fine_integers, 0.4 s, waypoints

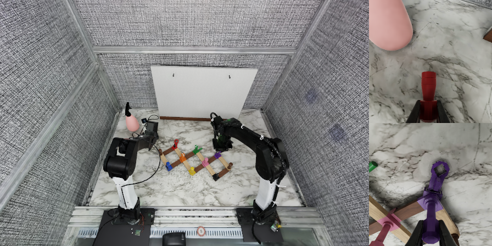R 327 -151 76, 0 0 -100, 5 -100 0, 19. L 468 297 46, 66 30 -69, 42 -91 0, 19. Camera -124 59 886, 64 0 -77, 0 -100 0
32742,-15135,7589,-31399,-719,31,1911,46761,29731,4588,-26787,-5864,-11523,1906

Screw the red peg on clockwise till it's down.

32745,-15128,7577,-31394,-720,23,0,45118,26577,7586,-29545,-8271,-9350,540
